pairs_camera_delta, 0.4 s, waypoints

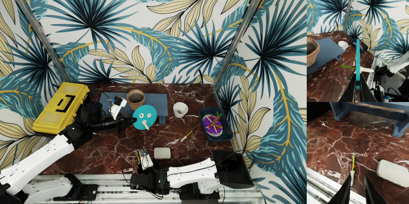R -47 306 770, -32 -16 93, 92 -29 26, 30. L -90 79 681, 88 -8 47, 47 34 -81, 6. Camera 882, 2 -62 -78

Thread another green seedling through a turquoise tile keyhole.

R: position x=-11 y=+18 z=+14 rotation rx=-1.3 ry=+2.2 rz=+1.7 grip=+1 | L: position x=-1 y=-9 z=-4 rotation rx=+4.7 ry=-1.0 rz=+4.5 grip=-6
